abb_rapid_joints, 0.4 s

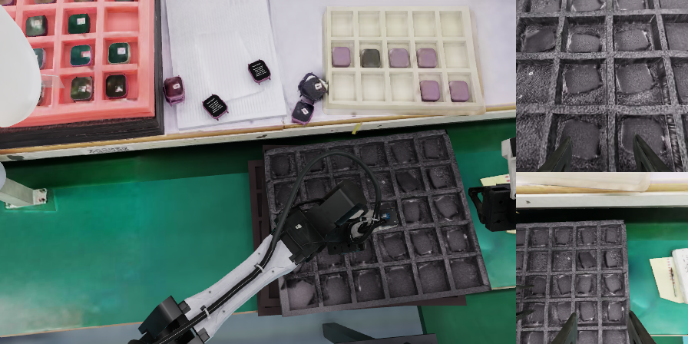R joints -31 83 96 -73 -16 -27, 306 -429 298, 55 0 -83, 0 -100 0, 44. L joints -57 139 126 -40 21 24, 286 -246 126, 2 -67 -74, -100 -3 -1, 54. Camera 175 -21 949, 30 -3 -95, -9 -100 0
T_ROB_R: MoveAbsJ [-31.4,83.3,95.5,-73.2,-16.5,-26.8], vmax, fine, tool0;
T_ROB_R: g_MoveTo 43.6;
T_ROB_L: MoveAbsJ [-57.1,138.7,126.5,-40.3,20.7,24.5], vmax, fine, tool0;
T_ROB_L: g_MoveTo 54.0;

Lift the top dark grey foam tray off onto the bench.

T_ROB_R: MoveAbsJ [-31.6,83.4,95.6,-73.4,-17.1,-27.0], vmax, fine, tool0;
T_ROB_R: g_MoveTo 42.2;
T_ROB_L: MoveAbsJ [-57.6,139.7,128.3,-40.4,20.6,23.8], vmax, fine, tool0;
T_ROB_L: g_MoveTo 54.2;
